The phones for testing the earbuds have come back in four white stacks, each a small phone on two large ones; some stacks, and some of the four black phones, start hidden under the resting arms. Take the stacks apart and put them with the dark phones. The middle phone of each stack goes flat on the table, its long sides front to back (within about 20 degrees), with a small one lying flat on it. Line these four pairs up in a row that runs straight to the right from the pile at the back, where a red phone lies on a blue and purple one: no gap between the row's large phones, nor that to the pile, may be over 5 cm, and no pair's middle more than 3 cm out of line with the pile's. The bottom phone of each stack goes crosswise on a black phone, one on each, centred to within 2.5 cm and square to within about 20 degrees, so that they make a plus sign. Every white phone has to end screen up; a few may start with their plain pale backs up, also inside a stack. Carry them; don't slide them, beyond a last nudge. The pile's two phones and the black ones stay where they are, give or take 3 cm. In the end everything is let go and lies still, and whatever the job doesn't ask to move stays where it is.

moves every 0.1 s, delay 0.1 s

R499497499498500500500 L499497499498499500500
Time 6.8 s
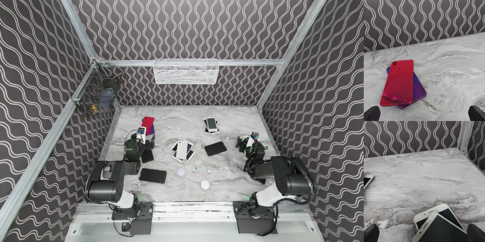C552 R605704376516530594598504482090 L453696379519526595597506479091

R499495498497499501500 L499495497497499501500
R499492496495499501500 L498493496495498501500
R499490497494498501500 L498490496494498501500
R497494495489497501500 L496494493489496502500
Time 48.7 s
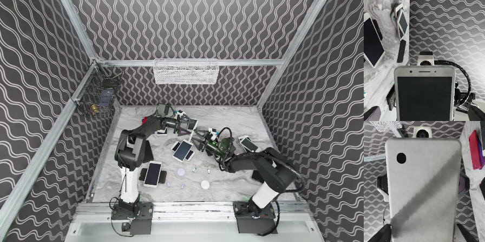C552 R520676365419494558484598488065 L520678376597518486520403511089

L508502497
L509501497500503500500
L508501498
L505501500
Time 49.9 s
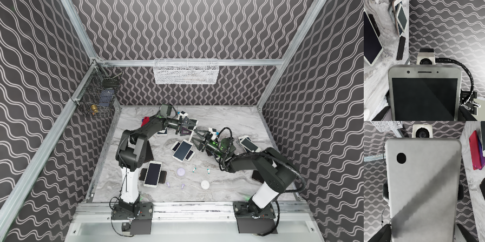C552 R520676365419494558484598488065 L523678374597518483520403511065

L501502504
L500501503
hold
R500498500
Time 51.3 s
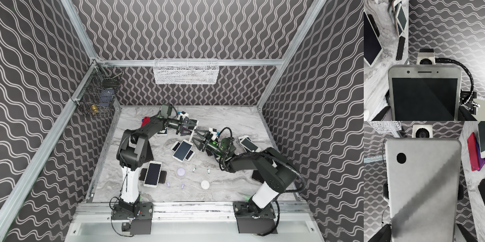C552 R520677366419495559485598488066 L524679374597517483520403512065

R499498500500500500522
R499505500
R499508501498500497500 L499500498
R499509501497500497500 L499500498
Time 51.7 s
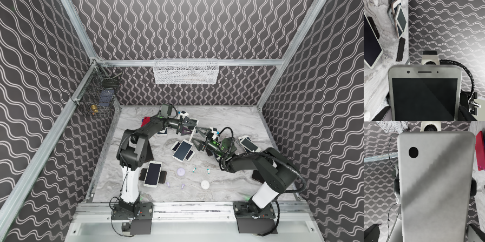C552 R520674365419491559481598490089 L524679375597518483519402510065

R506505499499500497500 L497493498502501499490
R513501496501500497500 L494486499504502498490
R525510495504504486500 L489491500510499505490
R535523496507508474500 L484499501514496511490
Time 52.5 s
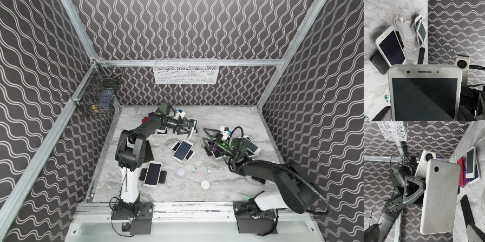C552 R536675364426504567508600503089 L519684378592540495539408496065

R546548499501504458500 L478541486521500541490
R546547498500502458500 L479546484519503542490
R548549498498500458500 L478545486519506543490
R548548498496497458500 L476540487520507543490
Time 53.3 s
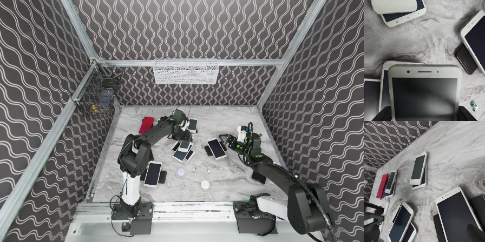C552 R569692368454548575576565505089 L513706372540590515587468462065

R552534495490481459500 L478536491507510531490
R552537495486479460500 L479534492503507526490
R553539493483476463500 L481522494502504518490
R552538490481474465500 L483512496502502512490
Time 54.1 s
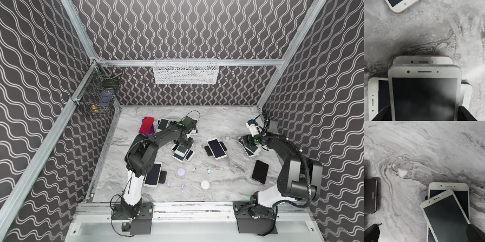C552 R606704375481583552595503530089 L511716370515597520587497450065

R520526489481480492500 L491506494499500505490
R508523486483485496500 L494502496500500503490
R499519482486491500500 L498499498
R497515483489495502500 L499499498
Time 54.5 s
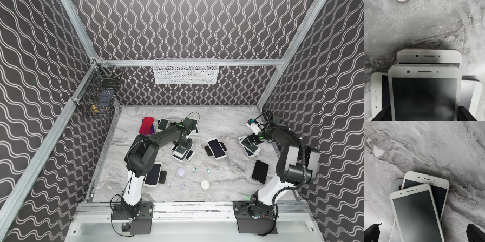C552 R615709377484591539589496546089 L508718369511597520587500450065

R497513485491497503500 L500498499
R497512487492498503500 L500497500
R497512487492499504500 L500497500
R497512488492500504500 L500496500
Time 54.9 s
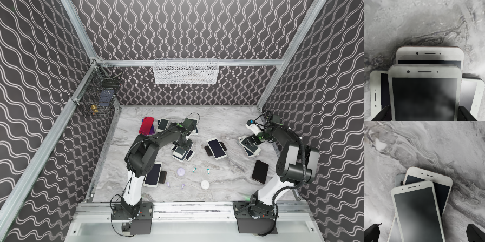C552 R615709376484592536587495549089 L508718368510598519586501450065

R497510489493500504500 L500497501
R497506492495500503500 L501496501
R497502496498500502500 L501496501
R498500499 L501496501
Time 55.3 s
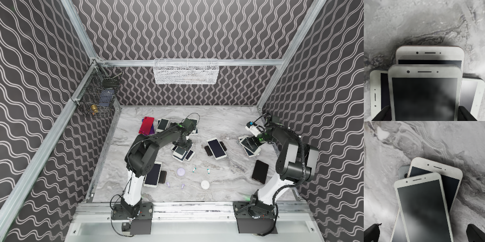C552 R614712373482594530587500549089 L508718368510598519586501450065

L501496501
L501497501
hold
hold
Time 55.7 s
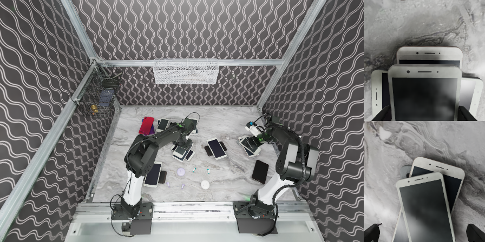C552 R614712373481593530587501550089 L508717368511597520586501450065

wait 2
R502507501500504500500
R503514503500509500500
R503521502500509500500
R502527500499507500500
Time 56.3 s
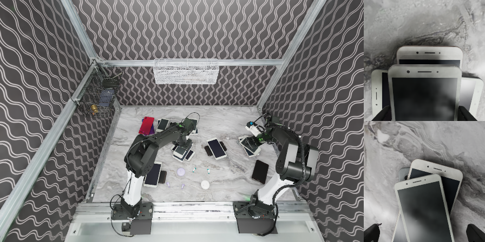C552 R614713374481593532588501547089 L508717368511597520586501450065

R502525500499505499500
R503521502500504498500
R504516502500503498500
R503514501500502498500
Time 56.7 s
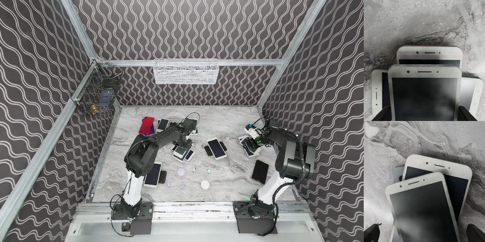C552 R614719373481593531590503544089 L508717368511597520586501450065

R503512500
R502512498
R502510498
R502508497
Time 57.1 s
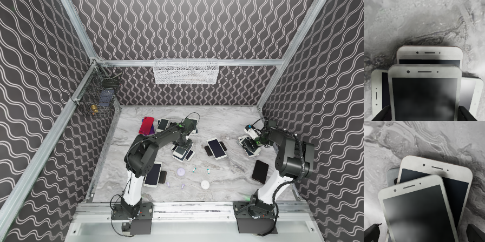C552 R614721374482593532590502544089 L508717368511597520586501450065

R502507497
R502506497
R502506497
R502506497498502498500
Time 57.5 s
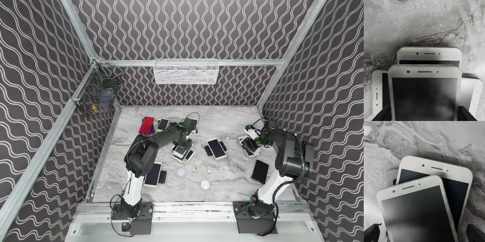C552 R614722374482593533590502544089 L508717368511597520586501450065

R501506497
R501504498
R500502499
hold
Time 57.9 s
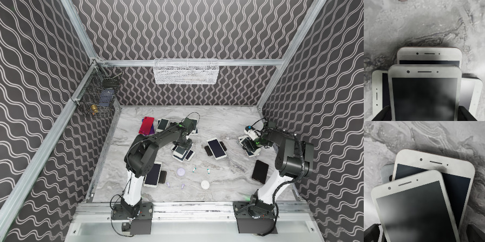C552 R615723373484594531591501542089 L508717368511597520586501450065

hold
hold
hold
R499500500500500501460 L503505499499501500490
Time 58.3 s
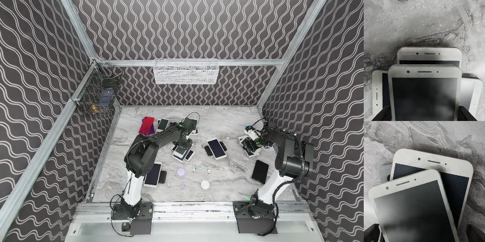C552 R615723373484594531591501542089 L508717368511597520586501450065

R499500500500500501460 L505509498
R499500500501500500460 L505513498
R499500500501500500460 L505517498
R501483507504499499460 L503519498
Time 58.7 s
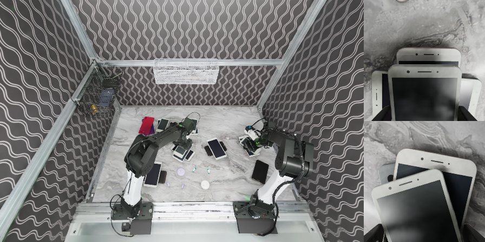C552 R615723373484594531591501542080 L509717369511597520586501450065

R503467513508499499490 L501521498
R502456512507499499490 L499523496497500502490
R501445511506499499490 L497526494496500503490
R482439525507504499490 L497524493496500503526
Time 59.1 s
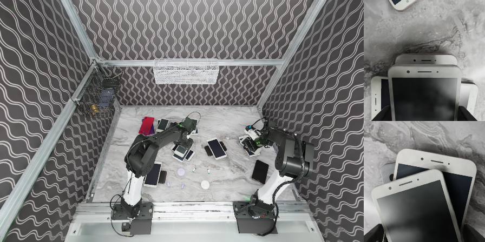C552 R615721373484594530591502542080 L510717370513597522586500449065

R463440535507510500490 L497521494496500503526
R442452545506512501490 L499509496498500501522
R432462548505513502490 L500498497500500500500
R435472550505516502490 L498486494503500498500
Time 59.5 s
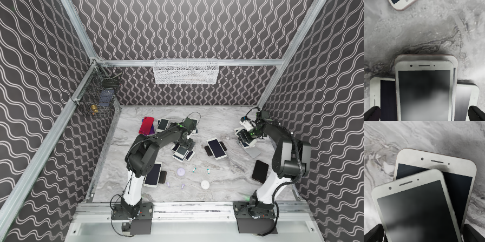C552 R602709383486593534592500538080 L510717370513597522586500449089

R439481551504517502490 L496474492507500495500
R440484550504518501490 L491477483509500494500
R440481552505518501490 L488490477510501494500
R439478552506517501490 L487510476504501497500
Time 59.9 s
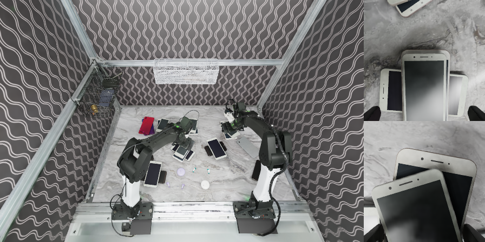C552 R579709397489593534596501529080 L508708367518594529586499449089

R439477551506516502490 L488522480500500501500
R444486546505514501490 L494519490
R449495541503513501490 L497514494
R468513526502510500490 L498509497
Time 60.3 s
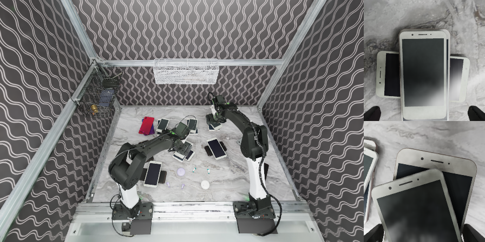C552 R556709413491592537598502519080 L505711361519594530586499448089

R485525514502508499490 L498509498
R502525499499506497490 L497509497
R506517501500504497490 L497508497
R505501508504503499490 L498504499
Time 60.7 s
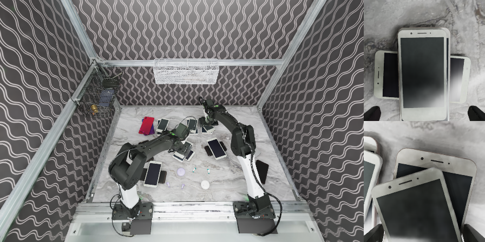C552 R549722413495595530599501514080 L505712361519593530585499448089

R502491512506502500490 L499502500
R501484514508502500490
R502484513507502500490
R502484513507502500490
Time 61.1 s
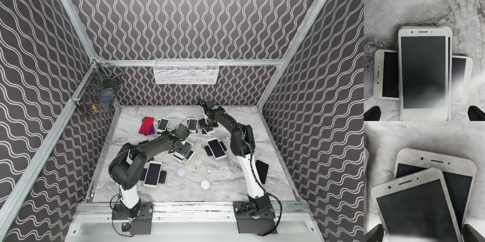C552 R550725412496596529599500513080 L505713361519593531586500449089

R502484512507501500490
R501484511506501500490
R501485509506501501490
R501486507504501501490
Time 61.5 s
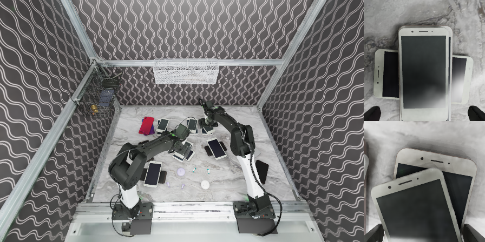C552 R550725414497595531599499512080 L505713361518593531586500449089

R500487506504501501490
R501488504
R500488503
R499488503
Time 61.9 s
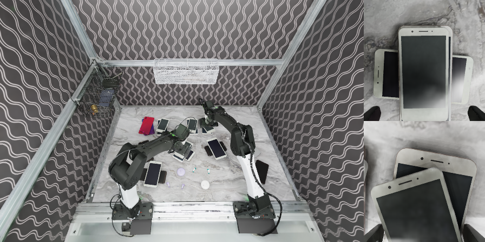C552 R550724415497595532599499512080 L505713361518593531586500449089

R499489502
R499490502
R499493501
R499497501
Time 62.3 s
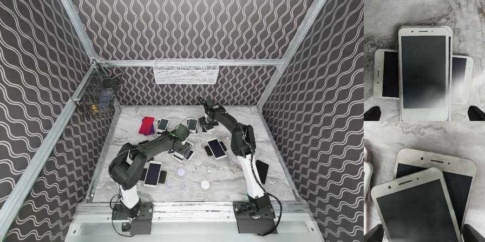C552 R550722415497594534599499511080 L505713361518593531586500449089

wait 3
R500502500
R500503499
R500503499
R500503499
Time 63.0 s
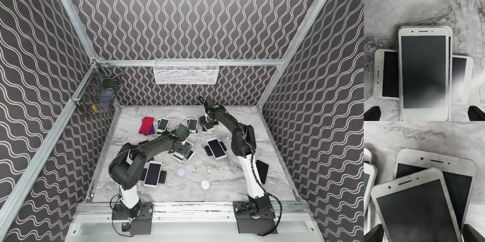C552 R550721416496594535599500511080 L505713361518593531586500449089

R500503499
R500503499
R501508499499501500490 L503507503
R502512498500503500490 L506514507
R502516498500503500490 L506521508
R502520497 L506527508
R502515498 L505525506
R501512500 L504522505
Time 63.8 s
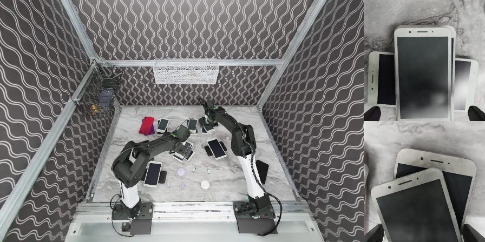C552 R550724415497594535600500509080 L505717361518594530586500449089

R502514498499501499490 L504518505
R503519494497501499490 L504516505
R503514495497500499514 L503515504
R502508497499500499511 L503514504
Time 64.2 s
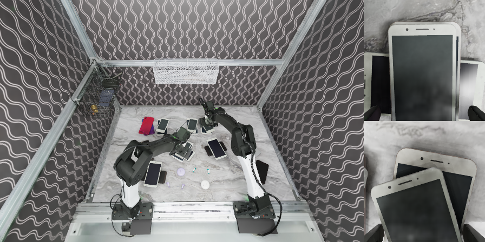C552 R550725416497593536600500509080 L505721362518594530586500449089

R502494496499500499510 L503512503
R503483493 L503510503
R507465491499497500500 L502509503
R511450490501494500500 L502509502
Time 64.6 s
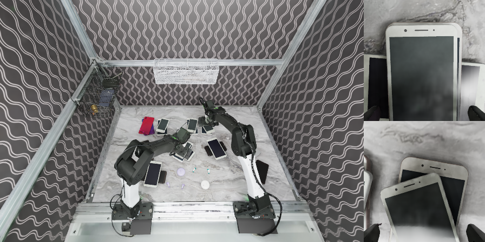C552 R550721417496592539600501508089 L506722362519593531586500449089

R530459476500487499500 L501509502
R545473464498480498500 L501507501
R560501447492476496500 L501503501
R564519444490474495500
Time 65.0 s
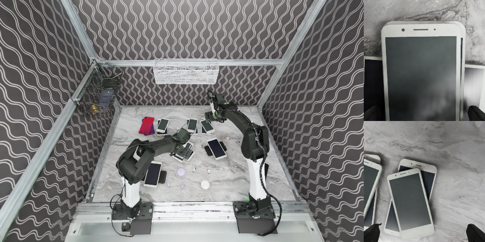C552 R561703412493590543599500516089 L506724362518594530586500449089

R561529443489473495500
R557530443489472496500
R555525444490472497500
R555522443490472498500
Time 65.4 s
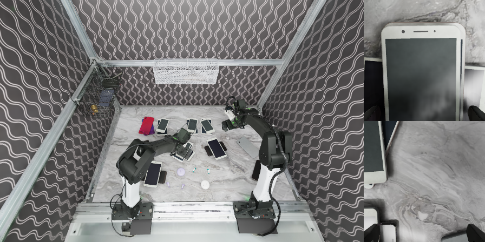C552 R586705396491593535594496533089 L506724363518593531586500449089

R555523440489473498500
R553527436487473499500
R548530439486478501500
R544530445487483502500
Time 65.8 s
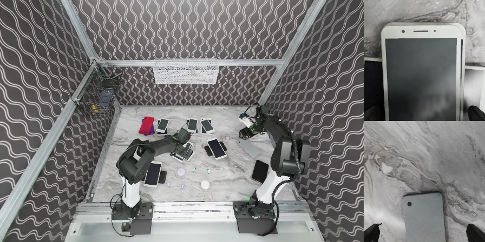C552 R609705383491595531587492548089 L506724363518593531586500449089

R523531456488487504500
R504532464489489506500
R488528472489490507500
R483524478491492508500
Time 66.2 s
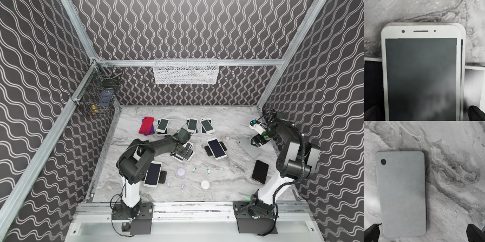C552 R623709374492596526584492554089 L506724363518593531586500449089

R483520482491494508500
R483520482491495508500
R483520482491496507500
R483520482491496507500
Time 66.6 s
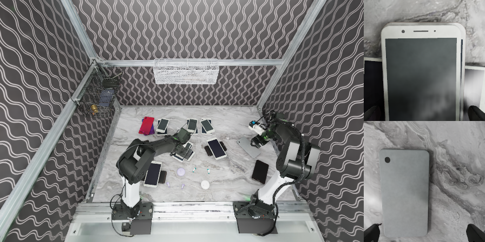C552 R623710374491596526582493557089 L506724363518593530586500449089

R486519483491497507500
R490515487493498505500
R494511492495499503500
R497508495497499502500
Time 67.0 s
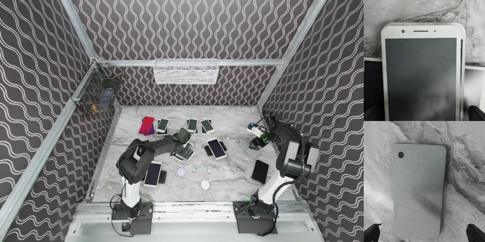C552 R620713370485597520581500559089 L506724362518593530586500449089

R499504498
hold
hold
hold
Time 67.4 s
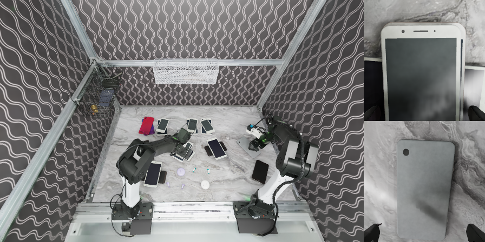C552 R619714369484597518580502559089 L506724362518593530586500449089

hold
R499510500500502500500 L500500500500500500460
R497519499500504500500 L500500500500500500460
R498525500500504499500 L500500500500500500460
R500525504501504499500 L500500500500500500460
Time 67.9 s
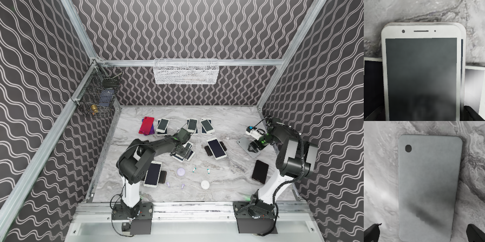C552 R618718367483597516581504559089 L506724363518593531586500449077

R503519509503504498500 L504483506504500497460
R505515509504503498500 L509466513507500494490
R504509509504503498500 L508455513506500495490
R503508506502503498500 L507444513506499496490
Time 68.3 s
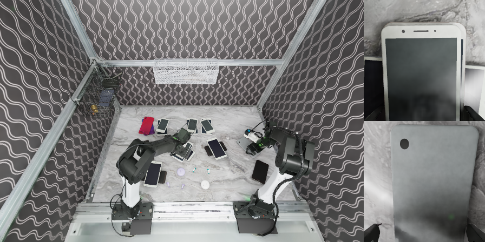C552 R618725367483597517581504558089 L506724362518594530586500449077

R503505505501503499500 L503439539507491495490
R503502505502502499500 L496439561508482494490
R503500505502502498500 L489451581508475495490
R503499504502502498500 L481472587505471497490
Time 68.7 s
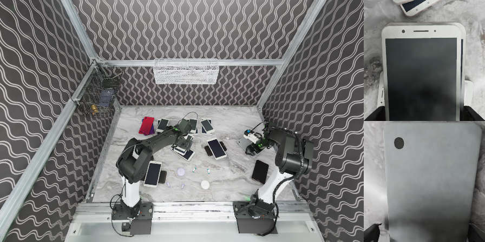C552 R618726367483597517582504557089 L508710373518592534590498456077

R502499504 L477490579502472500490
R502499503 L478495572500473500490
R502499503 L482495566502476500490
R502499502 L485494565503477499490
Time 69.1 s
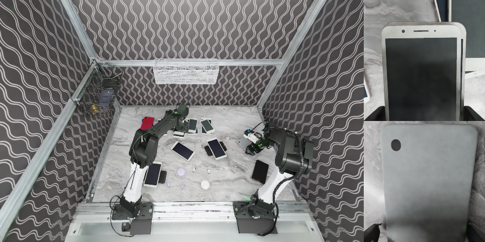C552 R618727368484597519582503557089 L503711399508593537598498483077

L487507547503483499490
L488521531502487500490
L487527507498492502490
L490522501498495503490
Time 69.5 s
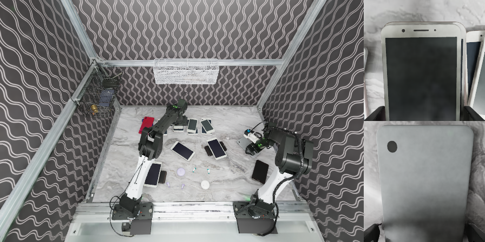C552 R618727368485597519583502556089 L500719412502593536600498499077

L493505503501497501490
L494494506504498501490
L496490508505498500490
L496488509505498500490
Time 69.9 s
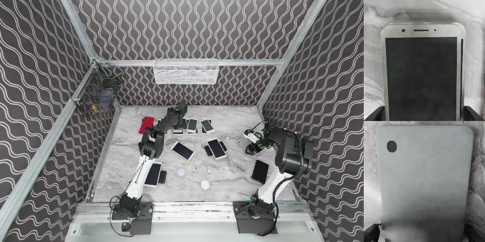C552 R618727368485597519583502556089 L498725410499595531600500500077

L496487511506498500490
L497486511506499500490
L497487510506499500490
L498487509505499499490
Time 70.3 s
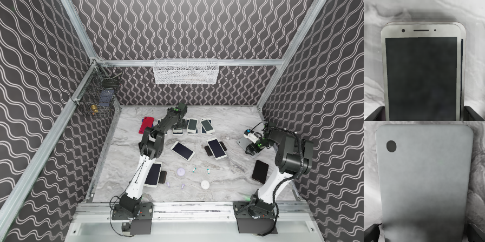C552 R618727368485597519583502556089 L498725410499595532600501501077

L498488507504499499490
L499489504503500499490
L500489502
L501490501
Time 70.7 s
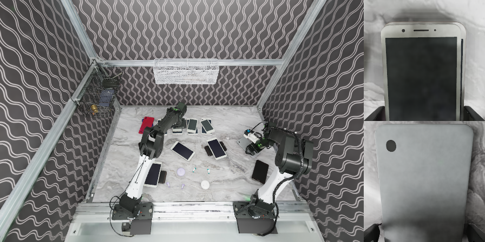C552 R619727368485597519583501556089 L497725412498594534600501502077

L502489501
L502490501
L502493501
L501498500
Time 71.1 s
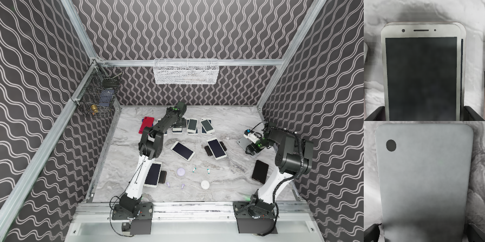C552 R619727368486597519583501556089 L497723412499594535600500502077

hold
L501502499
L501502499
L501502499
L501502499
L501502500
L501502499
L501502499
L501502500
R499500500500500501460 L501506499
R499500500500500501460 L502511499500499500490
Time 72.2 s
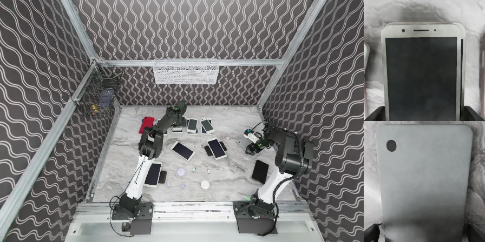C552 R619727368486597519583501556084 L497722412499593536600500502077

R499500500500500501460 L502515499
R499500500500500500460 L501517499
R500485504502500500460 L500514501
R501471507505500499490 L500512502
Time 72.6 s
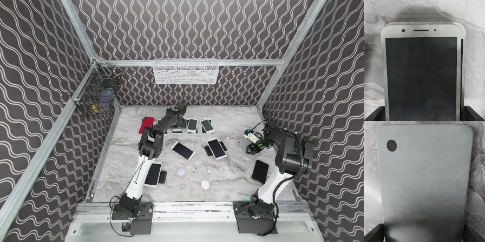C552 R619727368485597519583502556078 L497725412499594535600501502077

R495451509508504499490 L499514500499498500490
R488434514512508500490 L498518497497498501490
R469428519520518505490 L498514498498498501514
R453432521526527511490 L499509499499498500514
